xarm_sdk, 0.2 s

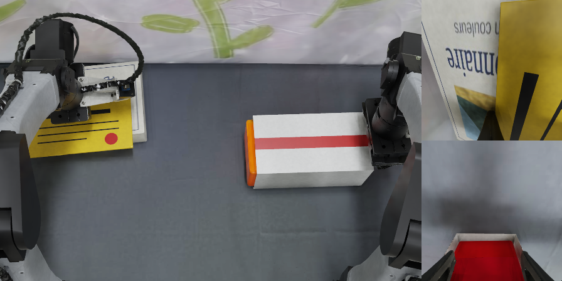R 285 -319 73, -1 -8 -100, -100 1 1, 74. L 407 224 58, 34 2 -94, -94 -6 -35, 0. Camera -61 -6 954, 39 -2 -92, -4 -100 0
right.set_servo_cartesian([285.0, -319.4, 73.2, 179.4, -4.7, -90.3])
right.set_gripper_position(679)
left.set_servo_cartesian([406.5, 224.4, 57.8, -159.8, 0.0, -86.2])
left.set_gripper_position(0)

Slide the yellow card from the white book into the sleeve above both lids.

right.set_servo_cartesian([285.0, -319.5, 73.3, 179.4, -4.7, -90.4])
right.set_gripper_position(681)
left.set_servo_cartesian([422.4, 225.0, 106.8, -149.0, 0.1, -86.2])
